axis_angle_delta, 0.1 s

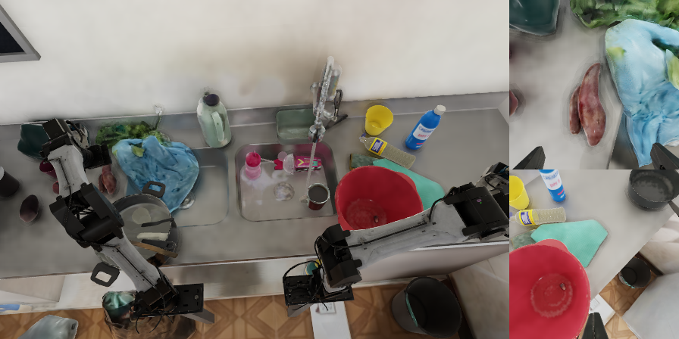R 110 -530 348, 47 -46 -76, -70 -71 0, 0. L 435 476 155, 42 15 -90, 27 -96 -3, 86. Camera -129 -40 988, 51 -2 -86, -7 -100 -2

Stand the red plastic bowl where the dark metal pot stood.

right position: 0.0 0.0 0.0; rotation: -0.48 0.83 0.28 0.1
left position: -1.7 -4.6 1.5; rotation: -0.74 -0.51 -0.44 2.3; gripper: 8.7
